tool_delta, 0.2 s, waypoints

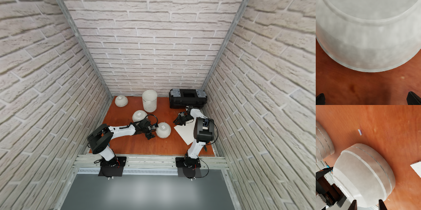R 175 784 426, -72 69 0, 65 68 -34, 23. L -43 834 353, 53 83 21, 36 0 -93, 93. Camera 877, 1 77 64, 100 -1 0

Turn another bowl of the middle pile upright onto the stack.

R505528528506506501501 L513502519498504501501
